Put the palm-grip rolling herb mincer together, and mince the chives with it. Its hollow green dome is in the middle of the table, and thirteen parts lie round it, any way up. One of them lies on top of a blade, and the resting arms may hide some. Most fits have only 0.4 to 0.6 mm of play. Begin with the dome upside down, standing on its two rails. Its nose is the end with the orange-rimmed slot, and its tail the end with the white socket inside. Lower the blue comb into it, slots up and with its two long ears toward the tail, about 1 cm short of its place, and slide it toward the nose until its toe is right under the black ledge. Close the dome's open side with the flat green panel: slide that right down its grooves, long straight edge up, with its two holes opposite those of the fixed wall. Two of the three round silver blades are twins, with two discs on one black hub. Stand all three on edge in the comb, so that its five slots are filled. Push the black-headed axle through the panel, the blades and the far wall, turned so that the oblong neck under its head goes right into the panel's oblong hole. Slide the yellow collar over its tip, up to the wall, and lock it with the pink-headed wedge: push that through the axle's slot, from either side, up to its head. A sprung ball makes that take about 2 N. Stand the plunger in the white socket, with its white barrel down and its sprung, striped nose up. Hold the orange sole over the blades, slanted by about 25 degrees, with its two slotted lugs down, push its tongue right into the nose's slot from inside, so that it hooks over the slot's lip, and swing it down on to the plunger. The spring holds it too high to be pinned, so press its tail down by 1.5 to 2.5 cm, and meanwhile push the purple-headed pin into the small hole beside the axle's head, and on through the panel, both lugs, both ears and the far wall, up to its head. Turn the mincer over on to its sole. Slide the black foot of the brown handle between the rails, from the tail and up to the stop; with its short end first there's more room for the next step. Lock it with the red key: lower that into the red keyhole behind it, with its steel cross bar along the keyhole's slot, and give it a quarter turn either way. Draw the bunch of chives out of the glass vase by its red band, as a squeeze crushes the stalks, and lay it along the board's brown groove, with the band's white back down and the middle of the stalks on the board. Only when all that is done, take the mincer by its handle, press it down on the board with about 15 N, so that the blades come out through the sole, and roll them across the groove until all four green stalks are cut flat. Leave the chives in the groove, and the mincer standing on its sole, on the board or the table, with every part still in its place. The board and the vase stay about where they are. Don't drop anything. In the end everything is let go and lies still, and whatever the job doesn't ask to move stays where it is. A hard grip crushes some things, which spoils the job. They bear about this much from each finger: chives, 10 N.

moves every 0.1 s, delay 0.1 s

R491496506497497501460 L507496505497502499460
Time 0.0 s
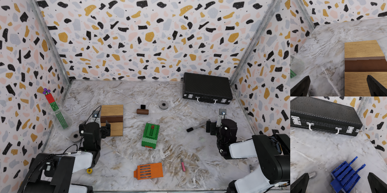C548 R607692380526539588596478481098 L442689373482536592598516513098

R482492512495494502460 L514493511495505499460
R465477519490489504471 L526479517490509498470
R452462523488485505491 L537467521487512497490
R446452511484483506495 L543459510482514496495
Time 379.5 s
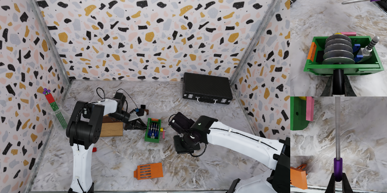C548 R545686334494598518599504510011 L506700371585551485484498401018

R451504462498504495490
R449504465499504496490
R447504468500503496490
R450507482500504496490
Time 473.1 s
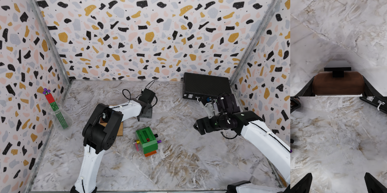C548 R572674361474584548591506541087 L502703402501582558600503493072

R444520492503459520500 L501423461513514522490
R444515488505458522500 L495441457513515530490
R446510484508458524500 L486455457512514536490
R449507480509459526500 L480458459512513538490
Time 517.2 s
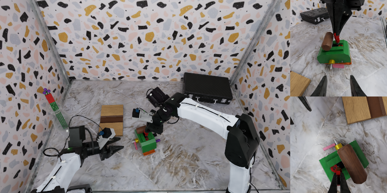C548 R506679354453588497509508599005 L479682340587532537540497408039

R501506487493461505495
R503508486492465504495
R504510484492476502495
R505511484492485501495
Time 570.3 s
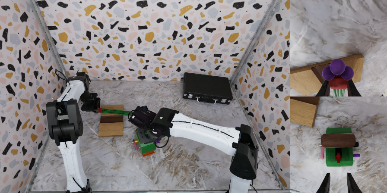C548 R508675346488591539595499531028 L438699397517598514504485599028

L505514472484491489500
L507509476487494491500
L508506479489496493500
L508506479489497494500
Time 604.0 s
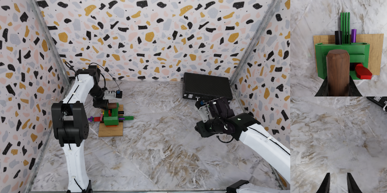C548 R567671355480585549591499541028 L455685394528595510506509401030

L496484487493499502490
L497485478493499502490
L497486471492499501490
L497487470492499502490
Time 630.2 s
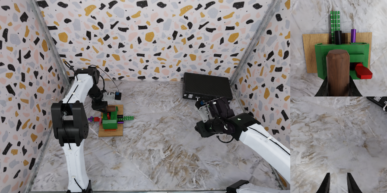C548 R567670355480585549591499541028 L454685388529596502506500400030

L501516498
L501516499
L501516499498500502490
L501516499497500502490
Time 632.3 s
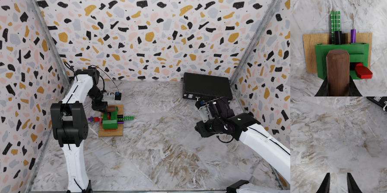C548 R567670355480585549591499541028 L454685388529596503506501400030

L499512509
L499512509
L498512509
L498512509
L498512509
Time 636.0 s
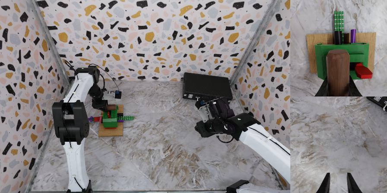C548 R567670355480585549591499541028 L454685391529596503506502400030

L499506510503500500490
L499506507
L499506505
L499506504
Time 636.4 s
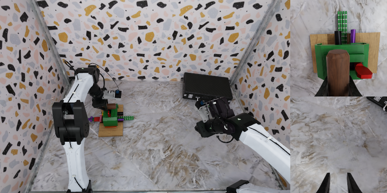C548 R567670355480585549591499541028 L454685393529596506506504400030

L499506504
L499506504
L499506504
L499506504
L500506504
L500506504
L499506504
L499506504
L500502502499500500490
L501498500497500500490
L501497497496499500490
L501497494495499500490
L501497493496499500490
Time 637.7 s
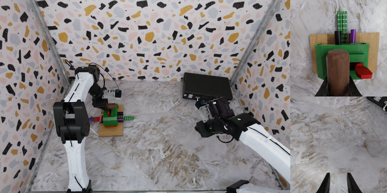C548 R567670355480585549591499541028 L454685393529596504506502400030

L501497493497499500490
L501497493
L501497493
L501497493
L501497493
L501497493
L501497493
L501497493
L501497493
L501497494
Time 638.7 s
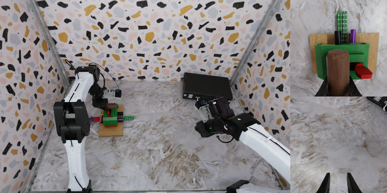C548 R567670355480585549591499541028 L454685393529596503506502400030

L501497495
L501497495
L501497495
L501497495
L501497495
L501497496
L501498496
L501498496
L501498496
L501498497
L500498498
L500498499
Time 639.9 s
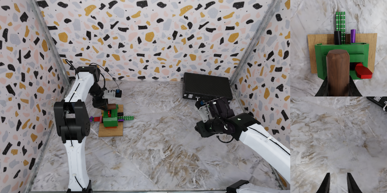C548 R567670355480585549591499541028 L454685392529596502506500400030

L499498500
L499498500
L499498500
L499498500
L499498500
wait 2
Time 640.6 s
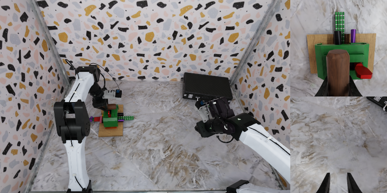C548 R567670355480585549591499541028 L454685392529596501506500400030

hold
hold
hold
L499502500
L499505499501501501490
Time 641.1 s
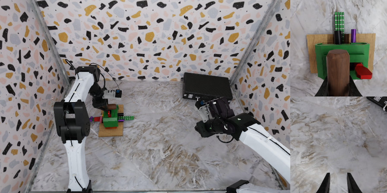C548 R567670355480585549591499541028 L454685391529596501506500400030

L499508499
L499510500
L499510503
L499513502
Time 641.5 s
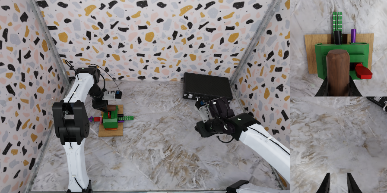C548 R567670355480585549591499541028 L455685390529596502506500400030

L499515502
L498515502
L498515503
L498515503
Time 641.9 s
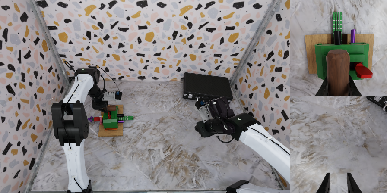C548 R567670355480585549591499541028 L455685390529596503506502400030

L498515503
L498515503
L498515503
L498515503
L498514503
L498514503
L498515503
L498514503
L498514503
L498514503
L498514503
L498514506
L497513509499501500490
L497513509
L497512511500501500490
L497511514502501500490
L497511516
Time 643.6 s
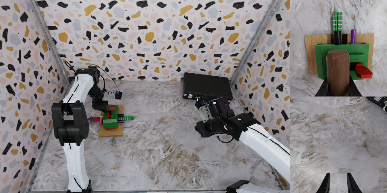C548 R567670355480585549591499541028 L455685390529596503506501400030

L497510518504501500490
L497510517503501500490
L497510516503500500490
L497510516503500500490
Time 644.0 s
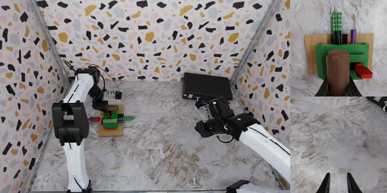C548 R567670355480585549591499541028 L455685390529596503506501400030

L497510516503500500490
L497510516503500500490
L497510516503500500490
L497510515504501500490
L498510513503501500490
L498510513503501500490
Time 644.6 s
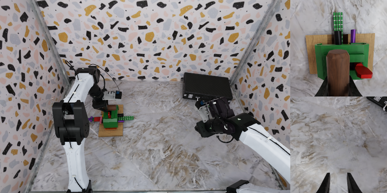C548 R567670355480585549591499541028 L455685390529596503505501400030

L499510513503500500490
L499510512503500500490
L499510512503500500490
L498510512503500500490
L498510512503500500490
L499510512503500500490
L499510512503500500490
L499510512503500500490
L498510513503499500490
L498509515503499500490
L498509516504499500490
L498509517504498500490
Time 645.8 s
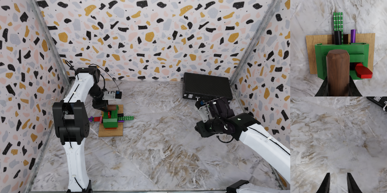C548 R567670355480585549591499541028 L455685391529596503505501400030

L498509515504498500490
L498509515504498500490
L498509515504499500490
L498509515504499500490
L498509515504499500490
L498509515504499500490
L498509515504499500490
L498509515504499500490
L498509515504499500490
L498509515504499500490
L498509515504499500490
L498509515504499500490
L498509515504499500490
L498505512502499500490
L498502510501500500490
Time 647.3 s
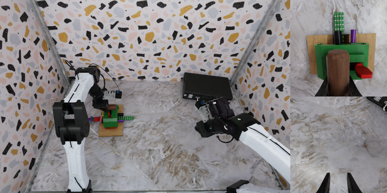C548 R567670355480585549591499541028 L455685391529596503505502400030

L498499508499500500490
L498497504497500500490
L498496504496500500490
L498494504495500500490
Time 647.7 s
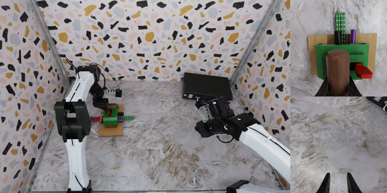C548 R567670355480585549591499541028 L455685393529596500505499400030

L498494503497500500490
L498495501
L498495499
L498495499
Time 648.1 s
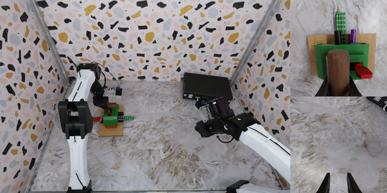C548 R567670355480585549591499541028 L455685394529596497505495400030

L498495499
L498494499
L498495499
L498495499
L499495500
L499495500
L499495500
L499496500
L499496500
L499496500
L499496500
L499497500
L499497501
L499497500
L499497501
L500497501
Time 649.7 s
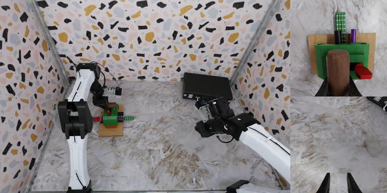C548 R567670355480585549591499541028 L454685394529596497505495400030

L500497501
L500498501
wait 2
L500499501500500500530
L500499500500500500530
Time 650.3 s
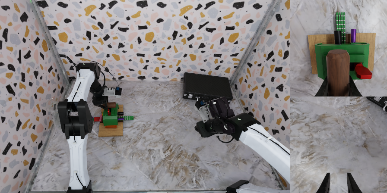C548 R567670355480585549591499541028 L454684394529596497505495400031

L500500500500500500526
L501505495497500500500
L501505493496500500500
L502505494496500500500
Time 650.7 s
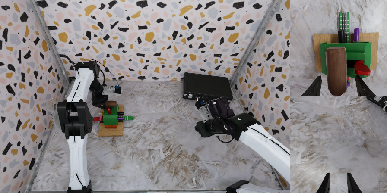C548 R567670355480585549591499541028 L454683396529596500505499400058

L502505494496500500500
L501503494497500500500
L500501495
L499495497499500500500
L497490499502500500500
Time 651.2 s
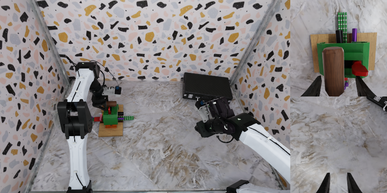C548 R567670355480585549591499541028 L454683395529596498505497400058

L496485501505500499500
L495480502508500499500
L494472503512500499500
L494467505515500499500
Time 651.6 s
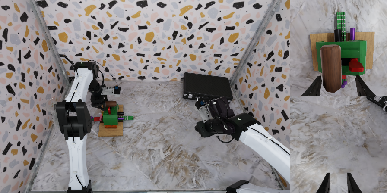C548 R567670355480585549591499541028 L452680393530595500505499400058

L494463507517500499500
L493462509518500500500
L494466509517500500500
L495470509516501500500
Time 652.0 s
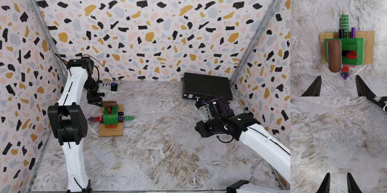C548 R567670355480585549591499541028 L451670393530594514506513401058

L497481509512501499500
L498489509508501499500
L499495508505500500500
L499497507504500500500
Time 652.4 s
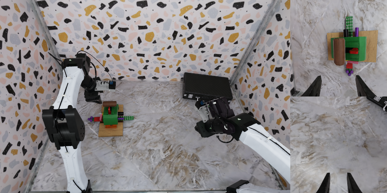C548 R567670355480585549591499541028 L450666394530593520505520402058

L499497506503500500500
L499497506503500500500
L499496505
L499497504
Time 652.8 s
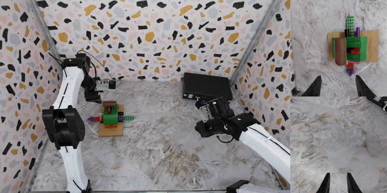C548 R567670355480585549591499541028 L450666394530593521505521402058

L499497503
L500497502
L500497501
L500498501
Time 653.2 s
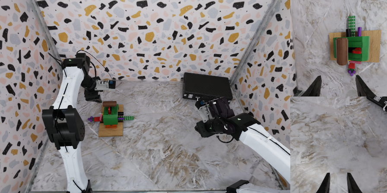C548 R567670355480585549591499541028 L450665395530593522505522403058

L500498501
L500498501
L500498501
hold
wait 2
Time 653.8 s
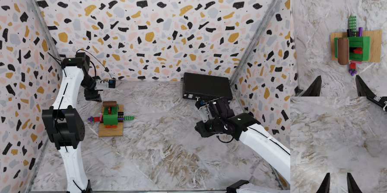C548 R567670355480585549591499541028 L450665395530592523505523403058

hold
hold
hold
hold
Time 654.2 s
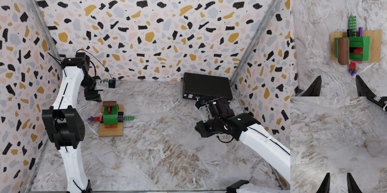C548 R567670355480585549591499541028 L450665395530592523505523403058

hold
hold
hold
hold
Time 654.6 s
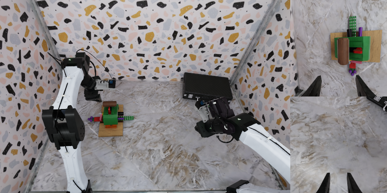C548 R567670355480585549591499541028 L450665395530592523505523403058

hold
hold
hold
hold
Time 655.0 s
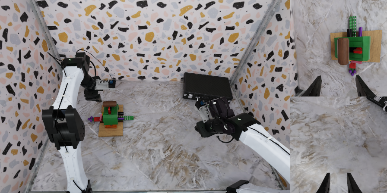C548 R567670355480585549591499541028 L450665395530592523505523403058

done
